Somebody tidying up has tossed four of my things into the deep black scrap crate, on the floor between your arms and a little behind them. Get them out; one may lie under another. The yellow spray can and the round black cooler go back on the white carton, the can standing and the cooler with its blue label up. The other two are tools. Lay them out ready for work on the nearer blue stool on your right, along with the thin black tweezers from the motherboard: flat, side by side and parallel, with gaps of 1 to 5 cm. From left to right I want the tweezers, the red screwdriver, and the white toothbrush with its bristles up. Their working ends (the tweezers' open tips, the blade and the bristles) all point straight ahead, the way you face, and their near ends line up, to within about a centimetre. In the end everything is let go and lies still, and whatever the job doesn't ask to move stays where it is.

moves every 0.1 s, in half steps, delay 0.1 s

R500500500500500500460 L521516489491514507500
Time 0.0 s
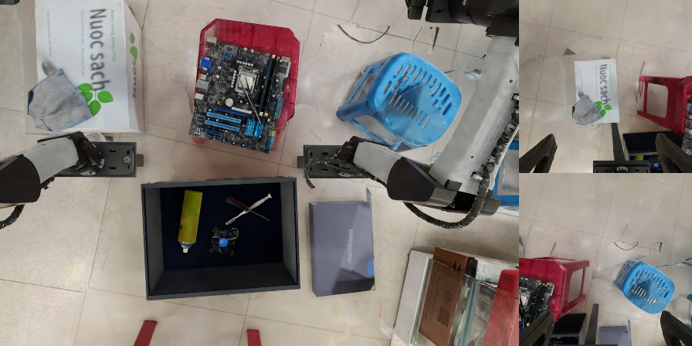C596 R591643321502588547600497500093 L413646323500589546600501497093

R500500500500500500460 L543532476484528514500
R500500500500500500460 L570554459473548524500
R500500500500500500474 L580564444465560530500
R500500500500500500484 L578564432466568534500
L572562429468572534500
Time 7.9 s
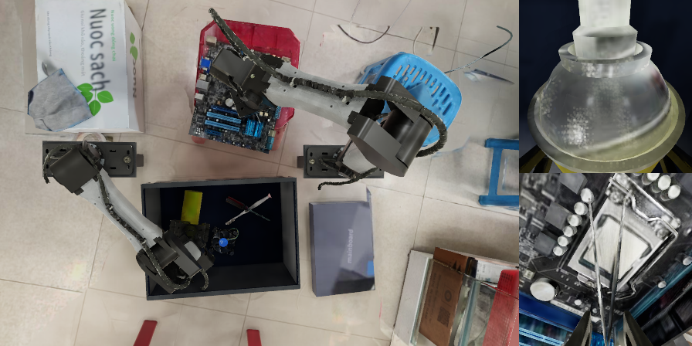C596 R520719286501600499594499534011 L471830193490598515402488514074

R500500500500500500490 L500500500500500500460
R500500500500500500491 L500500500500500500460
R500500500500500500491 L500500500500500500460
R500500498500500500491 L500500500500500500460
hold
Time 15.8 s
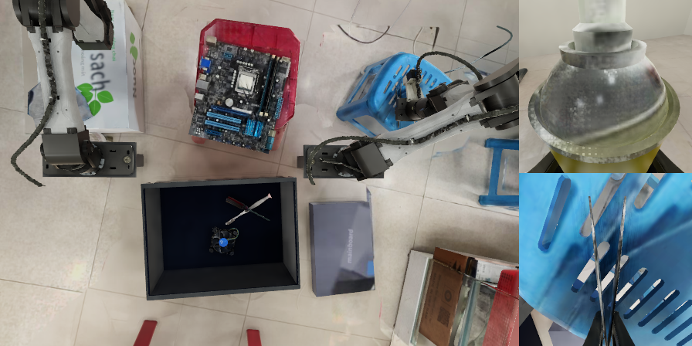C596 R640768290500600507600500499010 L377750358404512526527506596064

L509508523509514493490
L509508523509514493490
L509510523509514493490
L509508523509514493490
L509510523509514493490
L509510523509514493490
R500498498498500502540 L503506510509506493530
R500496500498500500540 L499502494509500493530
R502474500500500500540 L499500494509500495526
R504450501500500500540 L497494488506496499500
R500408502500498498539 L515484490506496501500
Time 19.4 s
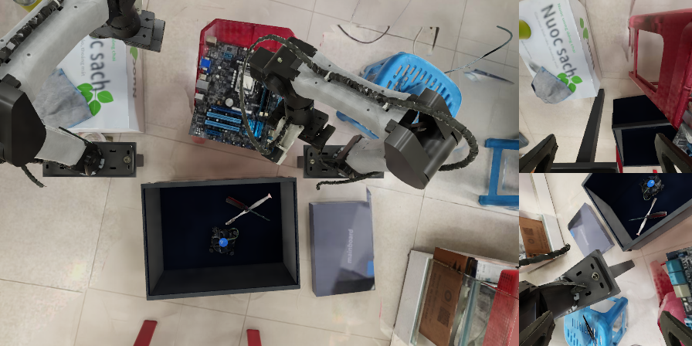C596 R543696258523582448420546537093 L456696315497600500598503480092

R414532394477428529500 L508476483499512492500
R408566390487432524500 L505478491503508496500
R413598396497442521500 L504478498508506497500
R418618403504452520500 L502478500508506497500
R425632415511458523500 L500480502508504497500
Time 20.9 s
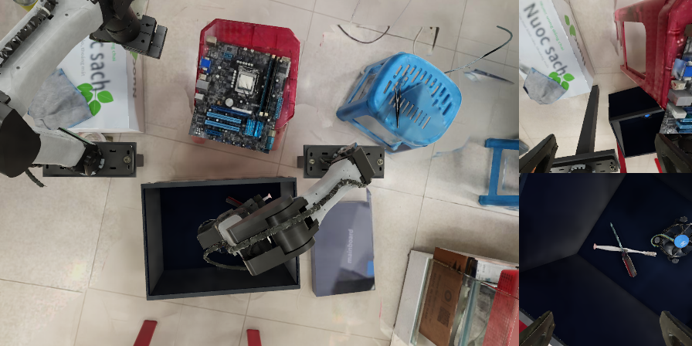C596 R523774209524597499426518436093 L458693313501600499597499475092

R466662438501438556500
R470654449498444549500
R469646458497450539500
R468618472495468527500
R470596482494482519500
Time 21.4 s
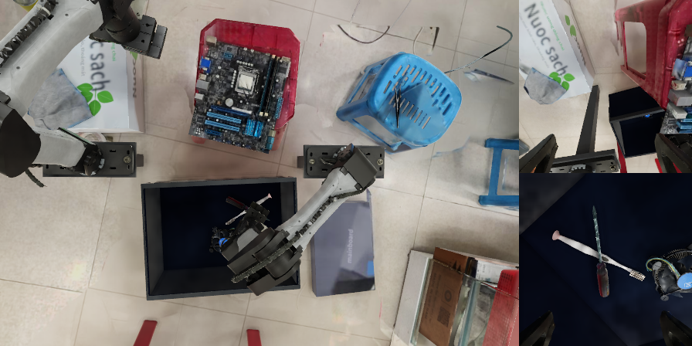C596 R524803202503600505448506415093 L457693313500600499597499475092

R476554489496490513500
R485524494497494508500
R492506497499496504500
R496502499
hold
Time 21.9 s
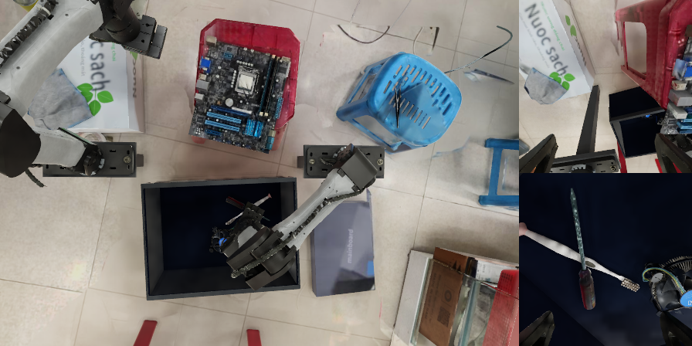C596 R521812200497600503452501412093 L457693313500600500597500475092

hold
hold
hold
R500502504
R502502504
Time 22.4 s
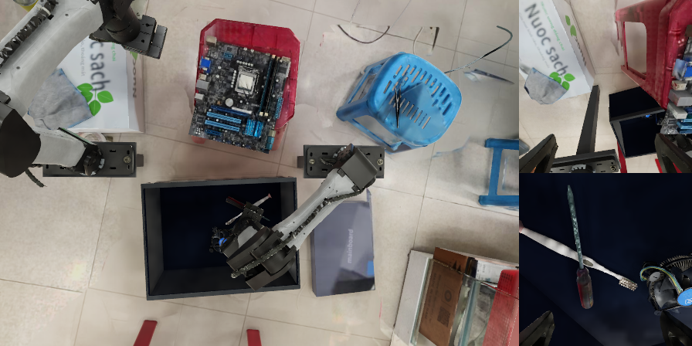C596 R520812200496600502453500412093 L457693313500600500597500475092

R502502504
R502502504
R502502504
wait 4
R489532538505506507460
R479564575510510513460
R476582582510512515471
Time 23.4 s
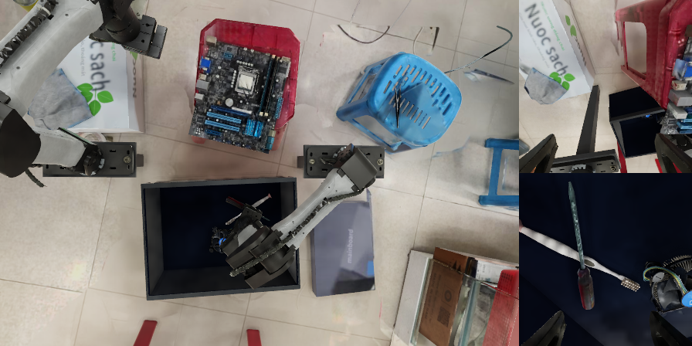C596 R520817204494600504451500413054 L457693313500600500597500475092

R476580567508508513492
R472560522501500512500
R465546492498496512500
R470530484497496508500
R481524490
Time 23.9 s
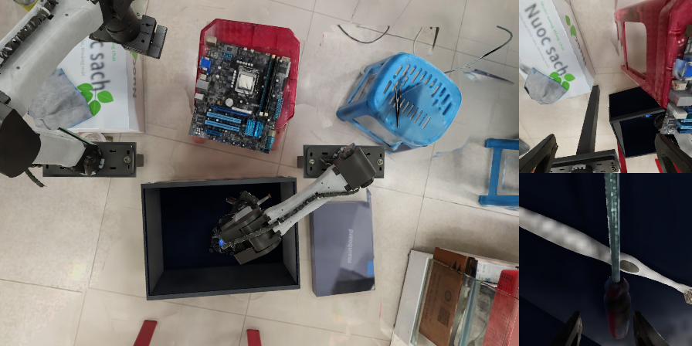C596 R517831213489599507447500415046 L457693313500600500597500475092

R491516495
R496512499
R500506500
hold
hold
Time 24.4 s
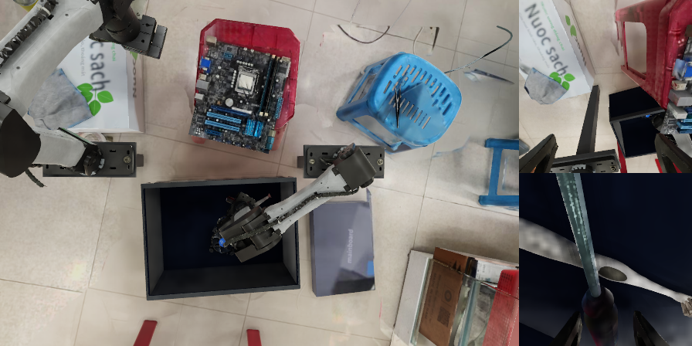C596 R515833212488599506448499415046 L457693313500600500597500475092

hold
R502502504502500500460
R503506506502500500460
R502506504502500500476
R502506504500500500479
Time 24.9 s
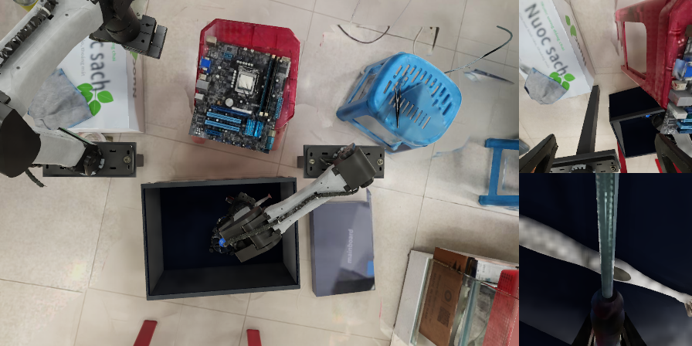C596 R515833213488599508448500415022 L457693313500600500597500475092

R504506503500500500479
R504506503500500500479
R502476500
R498446498
R495402493498504498490
R477366477494506501490
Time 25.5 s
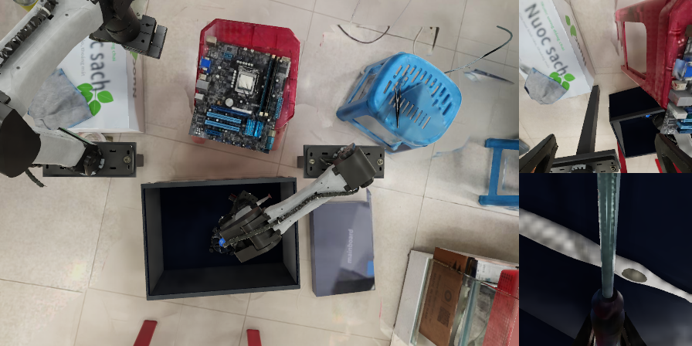C596 R521829217493599511448506415022 L457693313500600500597500475092

R451336450485520496490
R448324436480534486490
R465320448478546470490
R494320470478552456490
R526322497479556446490
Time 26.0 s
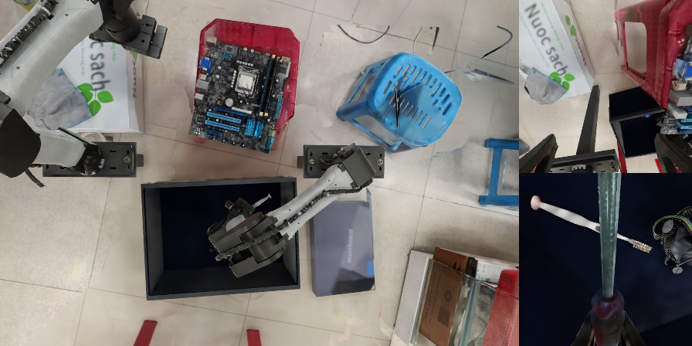C596 R511797209501600502435503424022 L457693313500600500597500475092

R544320511480556440490
R551316518478556440490
R549312518477556440490
R551308522477558442490
R554308526477560444490
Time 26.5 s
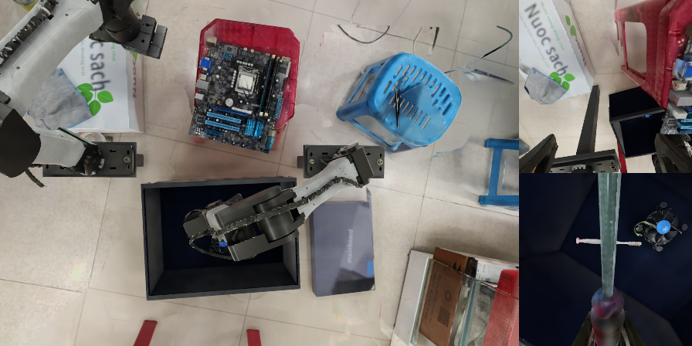C596 R513768214526596487416515447022 L457693313500600500597500475092

R560306529479562446490
R564306530479564446490
R565306534479566448490
R567308536479570448490
R572310544481574448490
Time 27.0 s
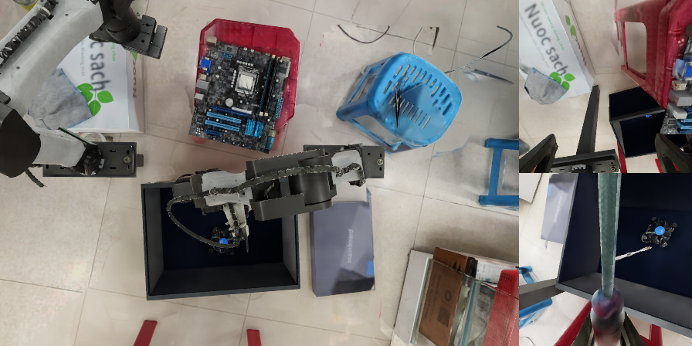C596 R518732225538584461408535484022 L457693313500600500597500475092

R576314547481576446490
R586328556485580445490
R592342561489582445490
R606376576495582446490 L513502476495508505500
R611404585500578450490 L526504452491518511500
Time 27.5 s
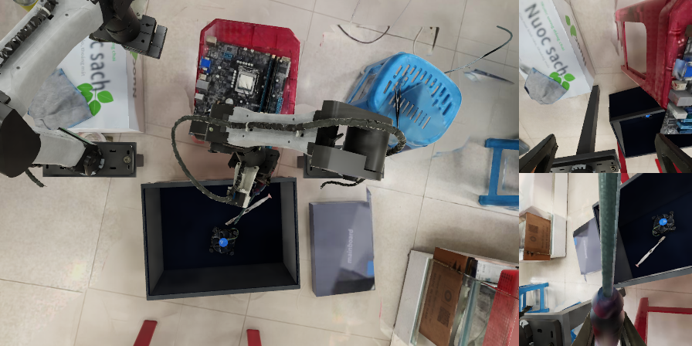C596 R529704243529572438423556529022 L458693313500600500597500474092

R622444592506568453490 L548508413484534518500
R627472595511556456490 L554514384479544525500
R638492588511540460490 L556516362475550529500
R643504581510530465490 L551516355476550531500
R652514570506520469490 L544516351479548529500
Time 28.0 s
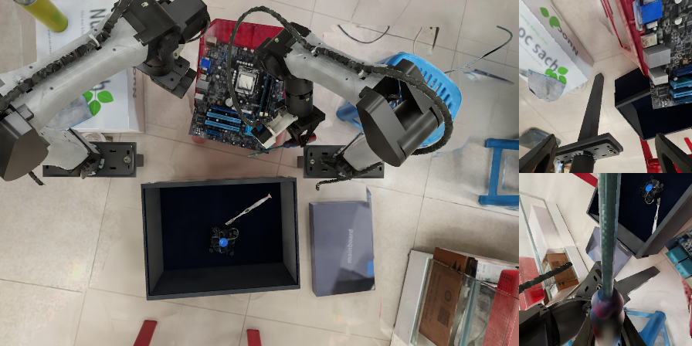C596 R552702265515571432460568562022 L473695290486599491581506441092

R655522561505516473490 L542516352483548524500
R658534553505518471490 L538520350484546520500
R659544551508522469490 L538522348486546518500
R657552545513532462490 L536534348488544514500
R654558543519540457490 L534542351489544511500
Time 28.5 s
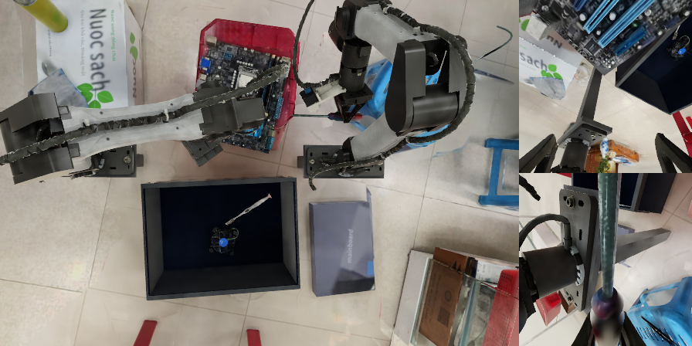C596 R582710278510572431492570571022 L484700260471596494549509413092

R644558539522550453490 L533562361493540507500
R636558540526556448490 L538578370494538503500
R625554537528562446490 L538600380498532498500
R621554533530564446490 L537612389500526496500
R617552530530568448490 L536624397501518492500
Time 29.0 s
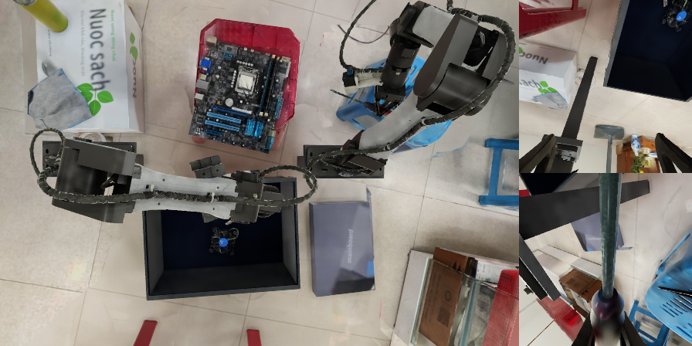C596 R608723283503579438541555573022 L491716232467594503518510402092

R614554528530572450490 L536630401501512490500
R614554524530574452490 L537634407502506486500
R612556522531576454490 L535638409502504482500
R612556522531578456490 L531640411501502478500
R614560524533580458490 L530642414501500476500
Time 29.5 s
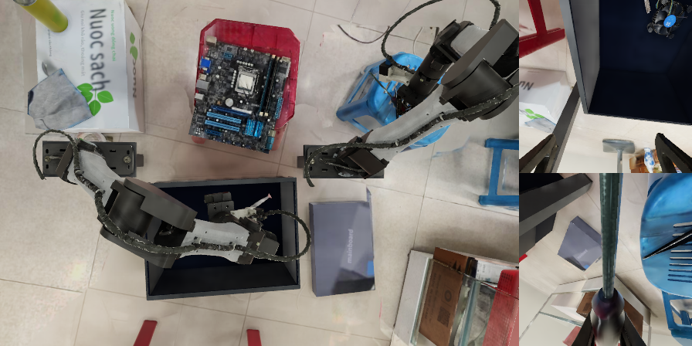C596 R627734285498587450580531551022 L495740215472596508508511401092

R614568524538582461490 L530644416501498472500
R614574524540582463490 L530646418500498468500
R598584524537568469490 L526646418498498466500
R582592528533556474490 L526646416496496464500
R552588532524534481490 L526644414491496461500
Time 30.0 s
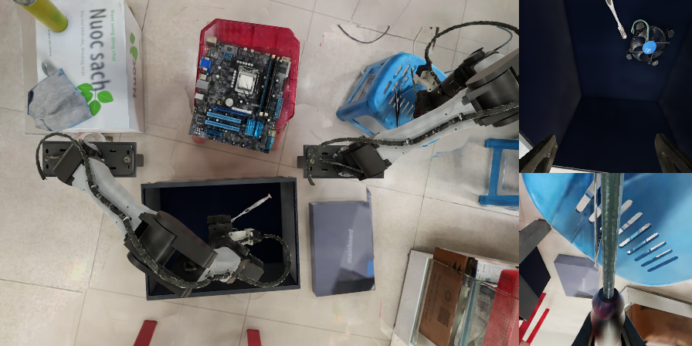C596 R647750283496594467599507509022 L497769197487599509504510401092

R530578533517516488490 L526642414489496459500
R522560532513506490490 L523638410487498459500
R522546530511504491490 L522632405485500460500
R519532526511504491490 L520622435488498471500
R519526524509502491490 L519614471494496483500
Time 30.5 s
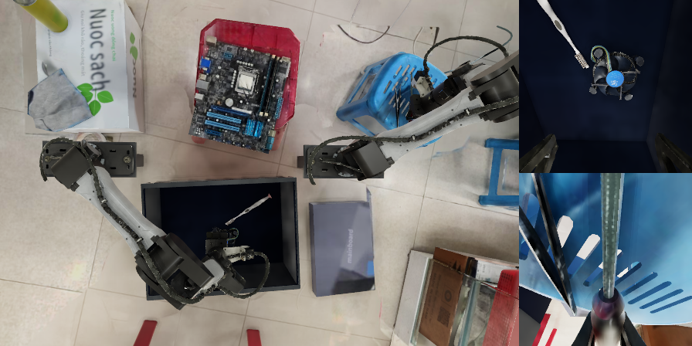C596 R650766284496596472600504499022 L499800177510599502501502400092

R515514522507502493490 L514594500497494490500
R515504520507502493490 L512580519501492494500
R512496519507502493490 L505550522504494498500
R510496519507502495490 L506528519502494498500
R510496519507502495490 L504512520504494498500
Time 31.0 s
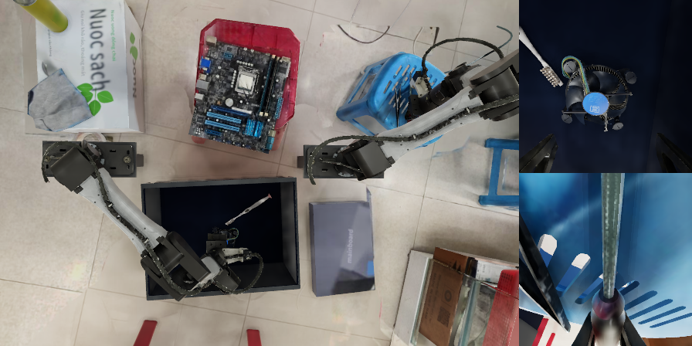C596 R650768285497596473600503499022 L500813175514599499502499400092

R510496519505502495490 L504508520504494498500
R510496517505502495490 L504508520
R510496517505502495490 L502508518
R508496513505500495490 L502508516
R507496511 L500508514
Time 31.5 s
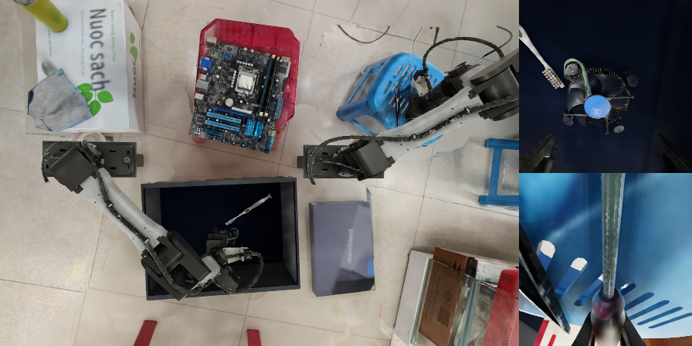C596 R650768286498596473600502498022 L501813175515599500503500400092

R507496511 L496510513
R505496507 L493508509
R505496505 L493506507
R502496502 L494502503
hold
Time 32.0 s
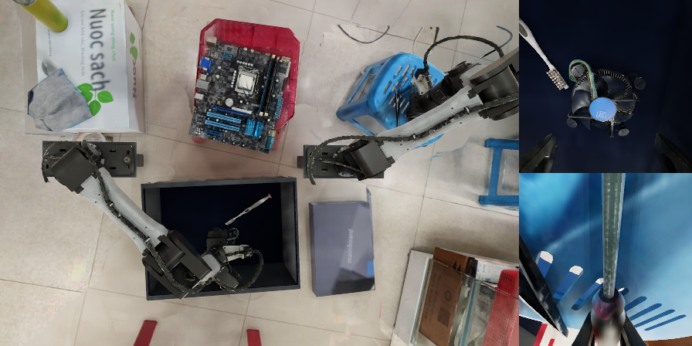C596 R651768287499597475600500498022 L501814177515599501504501400092

hold
hold
R498498496
R495498495
R495498493
